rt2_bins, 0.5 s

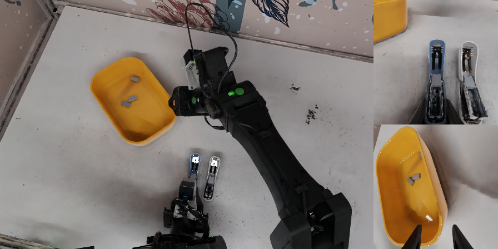R 459 85 97, 20 58 -79, 42 -78 -46, 41. L 259 13 14, 86 2 -50, 6 -100 6, 27. Camera 157 5 760, 35 7 -93, 21 -98 0

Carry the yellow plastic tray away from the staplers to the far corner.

0 142 147 120 118 91 150 146 128 128 129 128 129 127 255
